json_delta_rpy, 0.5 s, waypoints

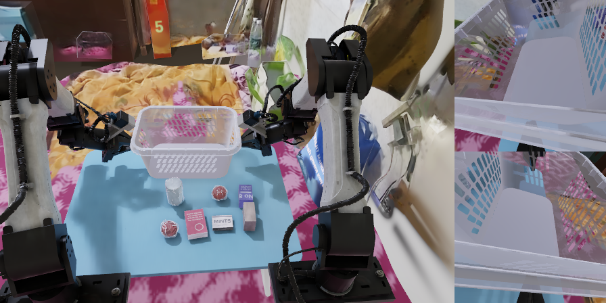R 436 -116 68, 13 89 -44, 96 0 29, 0. L 442 164 66, 21 -88 -43, -96 -12 -24, 0. Camera -249 0 666, 73 -9 -67, -9 -100 4

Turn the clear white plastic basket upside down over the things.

{"right": {"position": {"x": -23.6, "y": 33.7, "z": 98.9}, "rotation": {"roll": 5.9, "pitch": 26.8, "yaw": -5.2}}, "left": {"position": {"x": -18.1, "y": -40.3, "z": 99.6}, "rotation": {"roll": -8.6, "pitch": 27.0, "yaw": 4.3}}}
